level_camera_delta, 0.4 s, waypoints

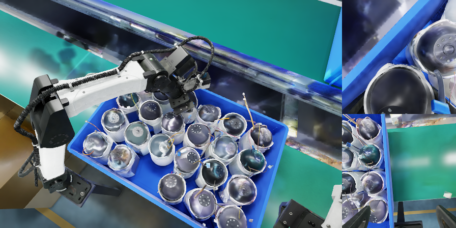R 287 465 -32, 25 89 38, 84 0 -54, 91. L 55 599 338, 45 89 12, 26 0 -96, 85. Camera 735, 0 90 43, 100 0 0

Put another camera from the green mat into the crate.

R500500500500500500499 L498517503501498501481
